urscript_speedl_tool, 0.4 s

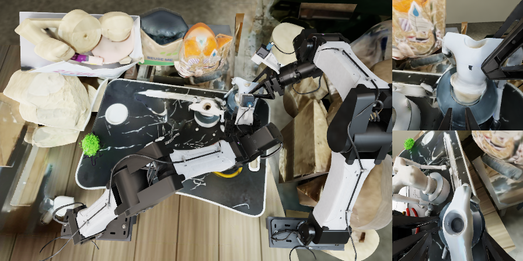R 170 628 356, -78 62 -6, 31 47 83, 65. L 124 666 297, 1 44 90, 100 4 -4, 17. Camera 712, -2 95 32, 100 3 0

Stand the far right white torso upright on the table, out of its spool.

speedl(in_tool([0.002, 0.000, 0.028, 0.00, 0.00, -0.01]), a=5) # right
rq_move(80) # right
speedl(in_tool([-0.058, -0.008, 0.011, -0.01, -0.11, 0.17]), a=5) # left
rq_move(210) # left
